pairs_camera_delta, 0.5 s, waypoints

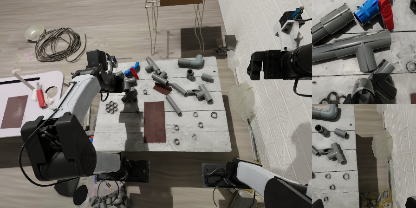R 310 -94 436, 11 -6 99, 99 1 -11, 95. L -168 -78 717, 13 0 99, 99 -1 -13, 25. Camera 700, -11 -40 -91

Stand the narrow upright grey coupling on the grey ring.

R: position x=+0 y=+0 z=+0 | L: position x=+180 y=-95 z=-5 rotation rx=+2.4 ry=+8.1 rz=+19.0 grip=-3
